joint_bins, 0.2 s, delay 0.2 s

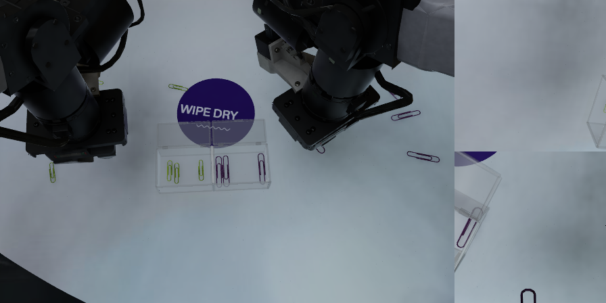R joints 39 102 82 -68 1 7, 259 -100 97, 1 1 -100, 53 -85 0, 9. L joints -30 94 71 -68 0 -36, 245 172 92, -2 2 -100, 11 -99 -2, 22. Camera 55 18 567, 36 -2 -93, -4 -100 0

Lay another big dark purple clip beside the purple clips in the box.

139 141 144 125 128 133 14 148 121 120 128 128 144 61
